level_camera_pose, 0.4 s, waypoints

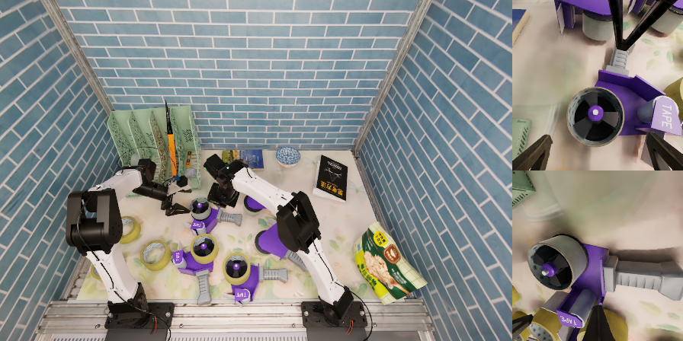R -132 778 472, -31 95 9, 92 32 -21, 0. L -255 780 491, 76 65 8, 13 -2 -99, 90. Camera 880, 1 77 64, 100 -1 0
R467694368469595509592532479000 L436695373576565508513498401090

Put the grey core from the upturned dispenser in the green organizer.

R467709368470595508593531479000 L444709375576565508513498401091
